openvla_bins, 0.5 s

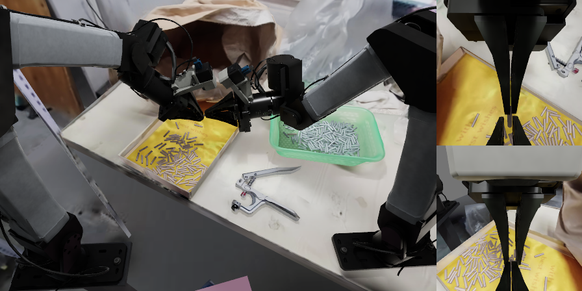R -20 -76 611, -98 15 11, -5 -78 62, 3. L -47 -71 615, 69 42 59, 5 78 -63, 11. Camera 554, 1 -62 -79

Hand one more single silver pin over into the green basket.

167 127 128 126 140 125 0 105 135 131 126 107 142 26
